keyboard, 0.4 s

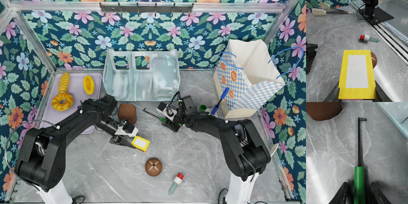R 76 837 408, -55 77 32, 50 0 87, 41. L -63 722 258, 80 48 -35, -41 0 -91, 43. Camera 853, 1 85 53, 100 -1 0

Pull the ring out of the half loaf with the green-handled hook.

R> f1 s1 x37 L> x11
